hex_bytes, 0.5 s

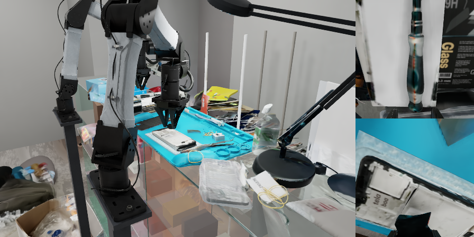R -27 319 817, -2 100 -7, 87 -2 -48, 31. L -171 283 1195, -1 100 0, 54 1 -84, 33. Camera 371, 0 34 94, 100 0 0

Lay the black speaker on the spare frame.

7B87AA8777FA8047F5B1B800800800800800800A41
